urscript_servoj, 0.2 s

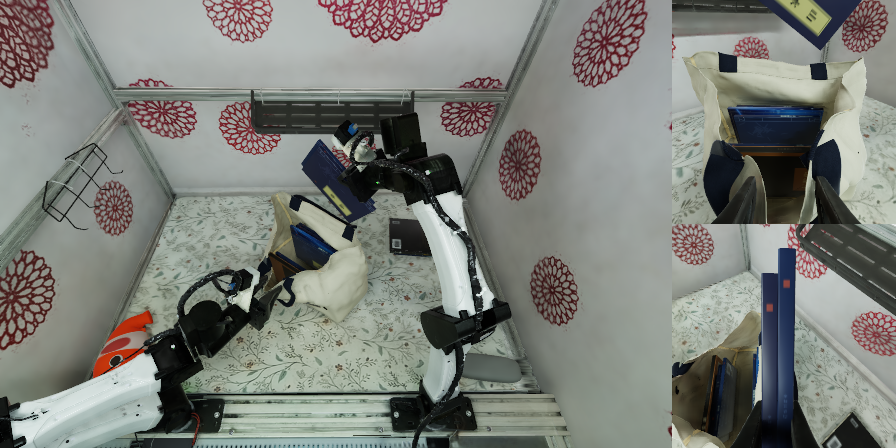R joints 19 106 140 -71 -22 -21, 394 -95 419, 58 59 -56, 75 -66 9, 16. L joints -51 48 22 14 -15 -3, 235 85 219, 80 -57 -17, -58 -82 -1, 43. Camera -127 -68 881, 64 -1 -77, -1 -100 0
servoj([0.3373, 1.8527, 2.4458, -1.2474, -0.3813, -0.3650]) # right
rq_move(209) # right
servoj([-0.8861, 0.8314, 0.3906, 0.2519, -0.2637, -0.0516]) # left
rq_move(135) # left

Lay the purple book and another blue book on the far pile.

servoj([0.2514, 1.8021, 2.4052, -1.2765, -0.4020, -0.5974]) # right
rq_move(255) # right
rq_move(255) # left
